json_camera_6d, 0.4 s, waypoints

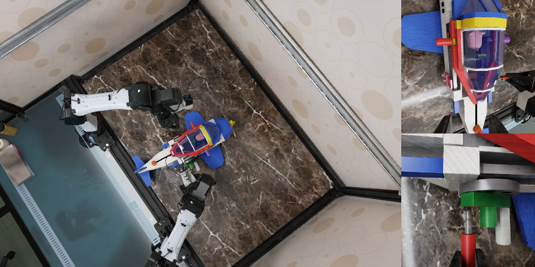R -41 190 1253, -15 -35 92, 88 -48 -4, 12. L -102 -40 1124, 34 42 84, 40 74 -54, 34. Camera 1346, 0 -15 -99
{"right": {"position": [-0.041, 0.190, 1.253], "rotation": [-0.455, -0.805, -0.381, 0.877, -0.478, -0.037], "gripper": 0.012}, "left": {"position": [-0.102, -0.040, 1.124], "rotation": [0.850, -0.519, -0.086, 0.399, 0.743, -0.538], "gripper": 0.034}}

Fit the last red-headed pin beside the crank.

{"right": {"position": [-0.039, 0.188, 1.252], "rotation": [-0.460, -0.801, -0.384, 0.876, -0.479, -0.049], "gripper": 0.000}, "left": {"position": [-0.102, -0.040, 1.124], "rotation": [0.851, -0.519, -0.086, 0.399, 0.743, -0.537], "gripper": 0.034}}
